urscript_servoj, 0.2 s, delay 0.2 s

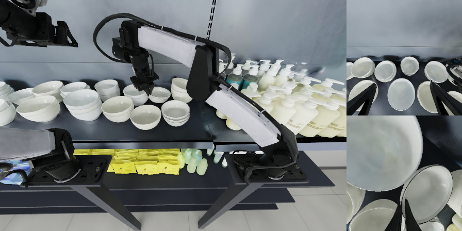R joints 57 155 165 -95 14 25, 310 101 96, 25 -5 -97, 50 -85 17, 3. L joints 18 52 65 -49 15 10, 274 357 299, 82 1 -58, 2 -100 0, 92. Camera -174 2 389, 75 -3 -66, -2 -100 2
servoj([0.9989, 2.7019, 2.8741, -1.6543, 0.2478, 0.4440]) # right
rq_move(246) # right
servoj([0.3224, 0.9099, 1.1305, -0.8607, 0.2536, 0.1788]) # left
rq_move(0) # left

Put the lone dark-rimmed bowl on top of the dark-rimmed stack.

servoj([0.9988, 2.6595, 2.8356, -1.6360, 0.2554, 0.4426]) # right
rq_move(255) # right
